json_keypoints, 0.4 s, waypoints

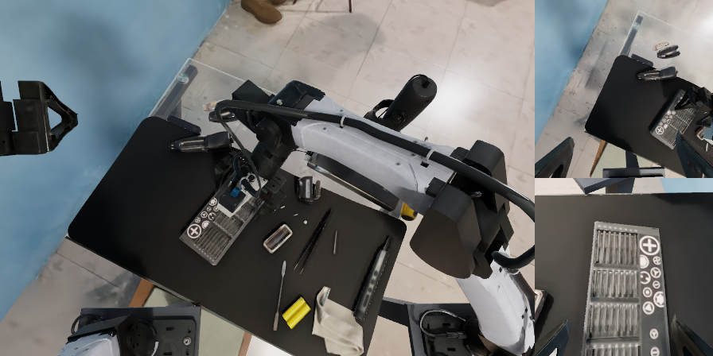R 251 132 50, -48 49 -73, 59 79 14, 91. L 279 348 317, 48 -2 -87, -2 -100 1, 92. Camera 118 85 587, 32 -2 -95, -1 -100 2
{"right": {"points": [308.9, 73.5, 137.6, 218.2, 87.8, 42.5, 283.8, 175.9, 57.9]}, "left": {"points": [221.2, 350.1, 421.6, 278.4, 292.3, 317.1, 280.2, 404.0, 316.1]}}

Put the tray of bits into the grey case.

{"right": {"points": [310.4, 75.6, 119.6, 219.8, 89.4, 24.1, 285.8, 178.3, 39.7]}, "left": {"points": [221.2, 350.1, 421.7, 278.5, 292.2, 317.2, 280.3, 404.0, 316.2]}}
